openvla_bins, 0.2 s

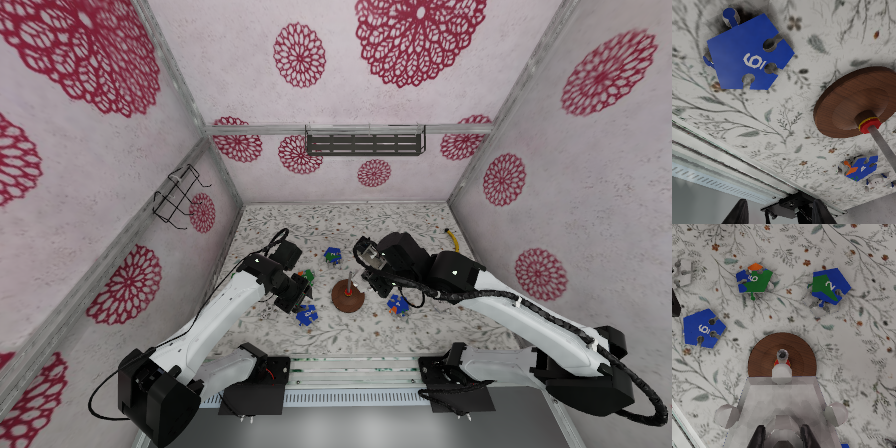R 88 142 581, -48 20 85, 63 -59 50, 20. L -93 246 639, 40 61 68, 50 -77 40, 36. Camera 799, 0 -64 -77

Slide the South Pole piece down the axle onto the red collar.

115 118 132 130 127 129 0 128 128 128 128 128 128 99
